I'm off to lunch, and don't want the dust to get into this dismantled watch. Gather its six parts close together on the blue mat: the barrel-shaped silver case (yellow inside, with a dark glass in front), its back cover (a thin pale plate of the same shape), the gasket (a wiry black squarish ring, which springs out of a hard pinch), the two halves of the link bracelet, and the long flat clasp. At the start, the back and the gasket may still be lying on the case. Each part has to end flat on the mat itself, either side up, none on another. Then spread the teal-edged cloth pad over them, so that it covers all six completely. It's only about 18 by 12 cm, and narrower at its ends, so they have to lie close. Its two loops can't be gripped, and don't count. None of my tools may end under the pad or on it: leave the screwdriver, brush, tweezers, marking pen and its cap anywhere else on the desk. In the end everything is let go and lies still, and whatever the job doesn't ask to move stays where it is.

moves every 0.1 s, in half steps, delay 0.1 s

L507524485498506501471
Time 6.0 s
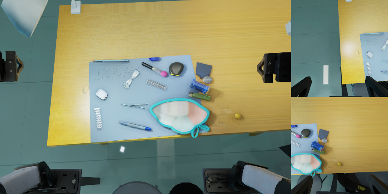C571 R584640319498589545600501504092 L409638318501587549600499499092

L516548467498512501471
L522564454498518501484
L527554455505524502500
L529546462509528501500
L535550467511530501500
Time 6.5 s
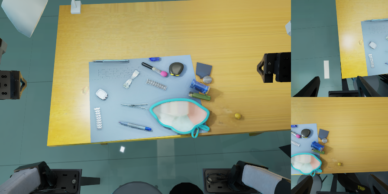C571 R584640319498589545600501504092 L411652309503591541600499494063

L545556476508532499500
L551556483508534499500
L554554490508534497500
L558554503503534501500
L565554512497532503500
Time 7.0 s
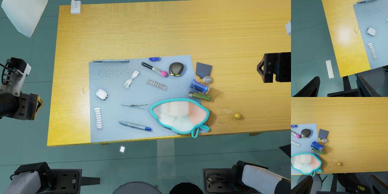C571 R584640319498589545600501504092 L419667302509592537597499477064

L561546519494530506500
L557548529491522510500
L553550537487516511500
L557550542485516512500
L557548544485514512500
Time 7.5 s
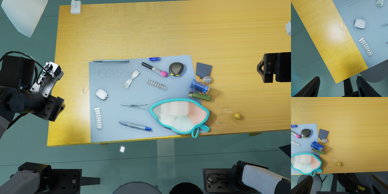C571 R584640319498589545600501504092 L431677306511596526591501458063

L559542548487514511500
L562532553491516510500
L564526558492516509500
L566528558491516510500
L562528551491516510500
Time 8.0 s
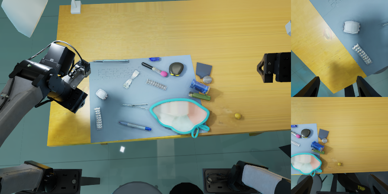C571 R584640319498589545600501504092 L442688313506599511585500447063

L545518538494512506500
L537514528494510506500
L532510525493508504500
L533512523493510504500
L529514516491510505500
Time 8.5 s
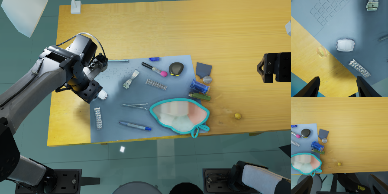C571 R584640319498589545600501504092 L452694322503600505580501440063

L524510509493508504500
L522506507493508504500
L516504503493508504500
L516504503493508504500
L515506499492508507500
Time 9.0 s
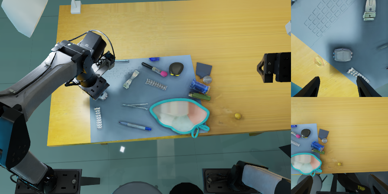C571 R584640319498589545600501504092 L455697325502600503579500438063

L514506497490508508500
L509504495492508507500
L501500489491506505500
L497498486491506505500
L497496486491506505500
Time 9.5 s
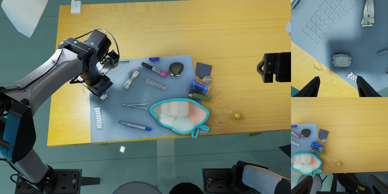C571 R584640319498589545600501504092 L457698326501600502578500437063

L497496486491506505500
L497498486493504504500
L498500488493504504500
L498500488495504504500
L500500494
hold
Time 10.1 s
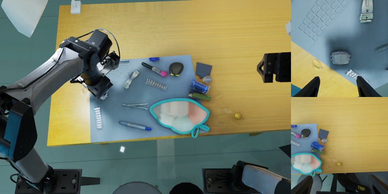C571 R584640319498589545600501504092 L457697325499600499576500435063

hold
hold
hold
L510520505500494500500
L518536509500490500500
L519540513501490497500
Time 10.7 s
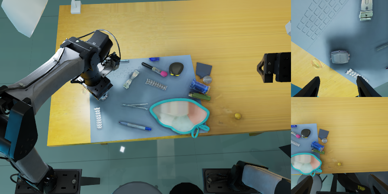C571 R584640319498589545600501504092 L457699324498600497576500435063

L516540516505490496500
L512536515507490496500
L508538510505492496500
L506540504503492497500
L506536504503494497500
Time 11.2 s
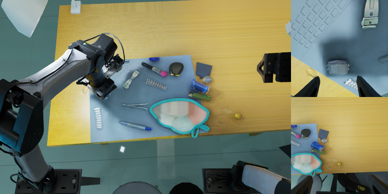C571 R584640319498589545600501504092 L459705326498600498577500436063

L506528504503494497500
L506522504503494497500
L503518501501494497500
L502516499501494497500
L501514497
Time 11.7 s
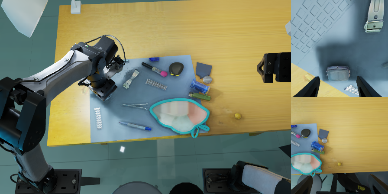C571 R584640319498589545600501504092 L460707326499600498577500437063

L501514497
L501514497
L502516499
L503518501
L501520502
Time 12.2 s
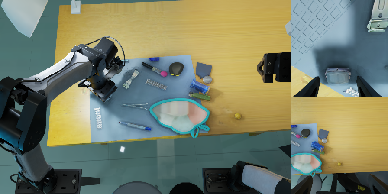C571 R584640319498589545600501504092 L459709326499600499579500438063

L501516502
L503508501
L503504501
L501502502
hold
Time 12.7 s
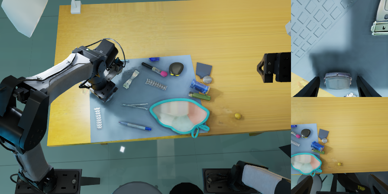C571 R584640319498589545600501504092 L460710326499600499579500438063

L500504500
L499508498
L499506498
L499504498
hold
hold
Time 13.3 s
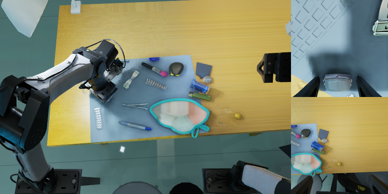C571 R584640319498589545600501504092 L459711326499600499579500439063

L500504500
L500506500
L500506500
L500506500
L500506500
L500506500
L499506498
L499506498
L499506498
L499506498
L501494496
L502484495
L503484497
L503484497
L504484499
L504484499
L504484499
L504484499
L504484499
L503486501
L500488500
L500492500
L500494500
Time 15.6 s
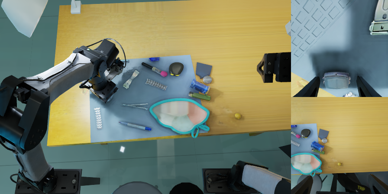C571 R584640319498589545600501504092 L460710326499600498579500438063

L501494502
L501494504
L501494504
L501494504
L501494504
L501494504
L501494502
L501496502
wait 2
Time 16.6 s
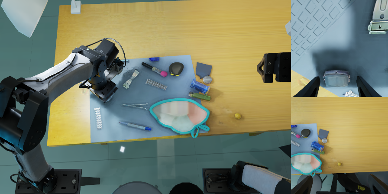C571 R584640319498589545600501504092 L460709326499600499579500439063

hold
L500502500500500500471
L500502500500500500471
L500502500500500500484
hold
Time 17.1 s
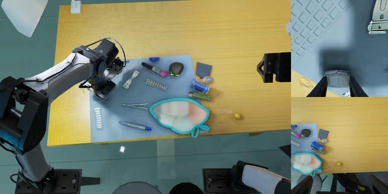C571 R584640319498589545600501504092 L460709326499600499579500439038

hold
hold
L500502500500500500507
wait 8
L501476502
L501450504
L507442514500488500500
L510444524500476500500
L510464530496462501500
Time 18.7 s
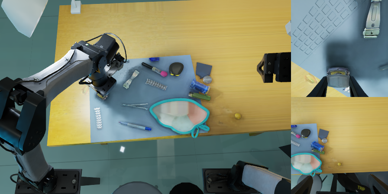C571 R584640319498589545600501504092 L462703330501600502581501441038

L509486533492452503500
L510510535489446506500
L505528534484444508500
L503530535484442508500
L502526535487442506500
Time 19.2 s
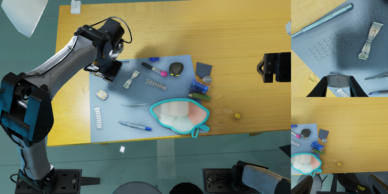C571 R584640319498589545600501504092 L468698339502600504594500466038

L495522523487454506500
L493526517487456506500
L492532513487458506500
L494534513487462506500
L492540507487472506500
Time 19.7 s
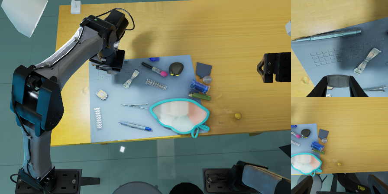C571 R584640319498589545600501504092 L470698345502600504599499488038

L489540504489482506500
L487542500489488506500
L488544502491492505500
L489548506491494505500
L491546505491494505500
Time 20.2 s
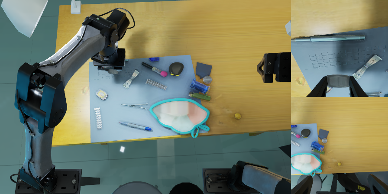C571 R584640319498589545600501504092 L470700346501600502600499496038

L491542505493496504500
L492536507495496504500
L492530507495496504500
L492530507495496504500
L492530507495496504500
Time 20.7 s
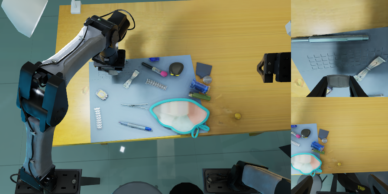C571 R584640319498589545600501504092 L470703346500600501600500497038

L494526506497496503500
L496514506
L499502504
L499498504
hold
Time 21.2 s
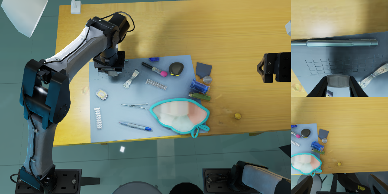C571 R584640319498589545600501504092 L469706346499600499600501498038

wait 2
L496506501
L494512500
L494518500
L490524495
L490522491
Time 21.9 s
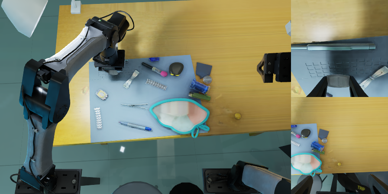C571 R584640319498589545600501504092 L469707348500600501600500499038

L490524491
L493524492
L492526490
L493524486495502504500
L493520486495502504500
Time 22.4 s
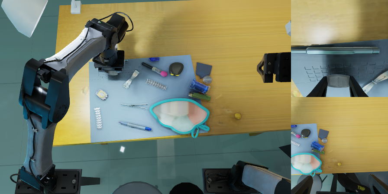C571 R584640319498589545600501504092 L469708348501600501600499499038

L494518487495502504500
L493518486495502504500
L493518486495502504500
L494516487495502504500
L496508495
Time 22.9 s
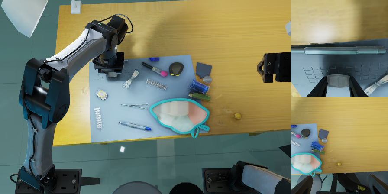C571 R584640319498589545600501504092 L468710347500600499600500499038

L499504498
hold
hold
hold
hold
L499498498500502500514
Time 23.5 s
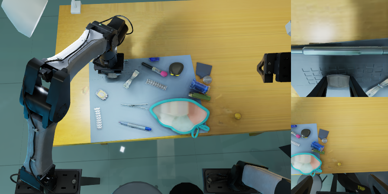C571 R584640319498589545600501504092 L468711347499600499600501499038

L499500498500502500506
hold
hold
hold
hold
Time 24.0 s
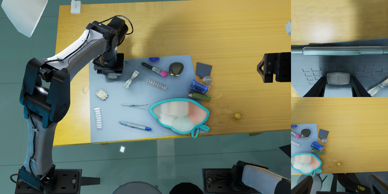C571 R584640319498589545600501504092 L468711346499600499600501498044

hold
L500472500
L501446502
L497434491500510500492
L493426479502520499492
L484442459500534500495
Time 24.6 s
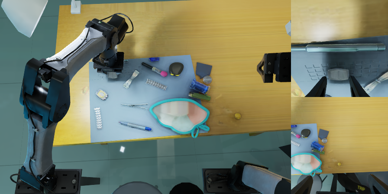C571 R584640319498589545600501504092 L468708346498600497600501495036

L479444446502544499500
L477450440504552499500
L483456444507556496500
L491462456508556493500
L500466468512552492500
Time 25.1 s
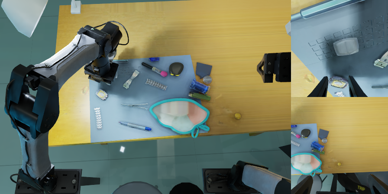C571 R584640319498589545600501504092 L461705333496600493595502468036

L505468477512546492500
L509468489512532492500
L511468494512526492500
L509468495512524492500
L507470489510522492500
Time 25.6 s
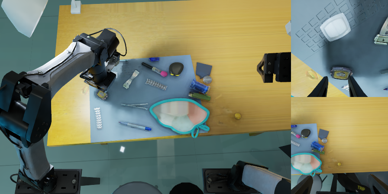C571 R584640319498589545600501504092 L459705329496600494587500450036

L508468491510522492500
L509468490512522492500
L509470490510522492500
L510470492510516492500
L513470502511512494500
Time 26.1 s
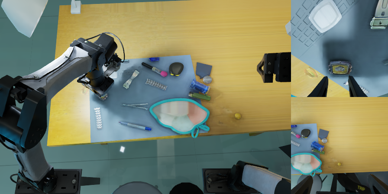C571 R584640319498589545600501504092 L458705325496600494580499440036

L512470504511506494500
L512470504511504494500
L512470504510504492500
L512470504510504492500
L512474504508502493500
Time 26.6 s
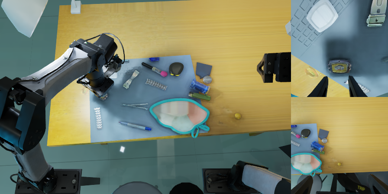C571 R584640319498589545600501504092 L459703326497600497578500438036

L510486503505500496500
L504496501
hold
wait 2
L500512500
L499520498500494500500
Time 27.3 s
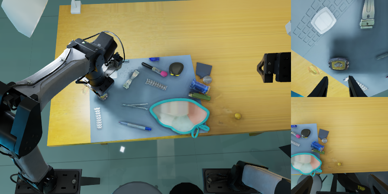C571 R584640319498589545600501504092 L459701326499600500578501437036

L497528497500494500500
L497522497498494501500
L499520498500494500500
L500520500500492500500
L499526496498492501500
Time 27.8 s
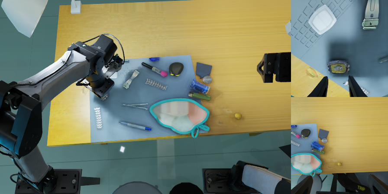C571 R584640319498589545600501504092 L459704326499600500579501438036

L497526497498492501500
L499526496498492501500
L499522496498494501500
L499516498496494501500
L499512498
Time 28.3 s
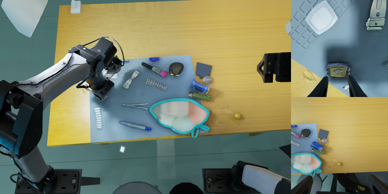C571 R584640319498589545600501504092 L459706325499600501580501440036

L499512498
L499512498
L499512498
L499512498
L499512498
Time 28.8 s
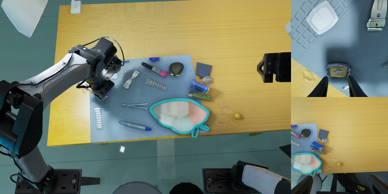C571 R584640319498589545600501504092 L459706325499600500581501441036

L499510498
L500506500
hold
hold
hold
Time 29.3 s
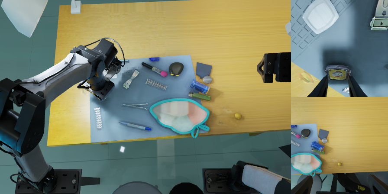C571 R584640319498589545600501504092 L459708325498600499581501442036

hold
L501500502
L501502502
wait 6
L501506502
L501512502
L501514502
L497512499
L496508495
L496506495
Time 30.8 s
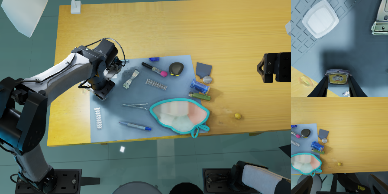C571 R584640319498589545600501504092 L459709326499600500581501442036

L497506492
L497506492
L496506493
L496506493
L496506493
L497504492
L497504492
L497504492
L496504493498500501490
L496504493498500501490
L494504496499500503495
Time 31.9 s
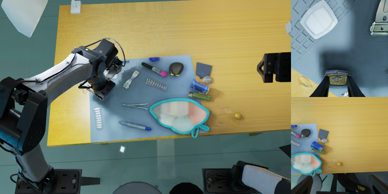C571 R584640319498589545600501504092 L460709326500600499581500442028

L494504496
L494504496
L494504496
L492482496
L492460496
L500446506501496502500
L508432518501490502500
L520438540503482501500
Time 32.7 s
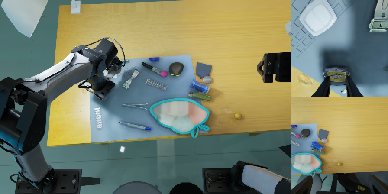C571 R584640319498589545600501504092 L460707326499600498581500442028

L524456545501476502500
L519484536495474504500
L509496520493478504500
L507494514495480504500
L508488516497482503500
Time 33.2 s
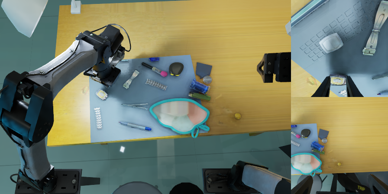C571 R584640319498589545600501504092 L465703334500600500588500452028

L508488518499484503500
L508492516499486503500
L506494513499488503500
L507494514499488503500
L508492516499490503500
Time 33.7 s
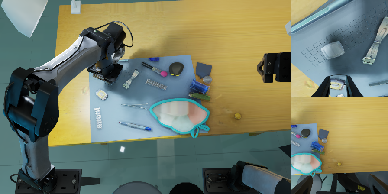C571 R584640319498589545600501504092 L467704337500600499591500459028

L506490513501492502500
L502488506499494503500
L501486502
L499486503
L499486503
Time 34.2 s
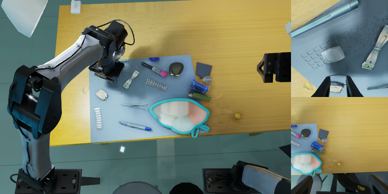C571 R584640319498589545600501504092 L467705338500600499592500461028

L501488502
L499490503
L497494499
hold
hold
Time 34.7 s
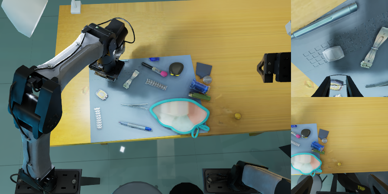C571 R584640319498589545600501504092 L467703339499600499593500462028

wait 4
L501512502502502499500
L503522501502504499500
L502530499
L502536499502506499500
L501536497502506499500
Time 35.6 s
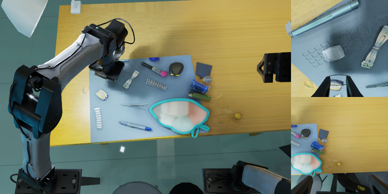C571 R584640319498589545600501504092 L467704338499600498593500463028

L503532501502506499500
L503530503504506499500
L505530502504506499500
L503530501502506499500
L503524501502506499500
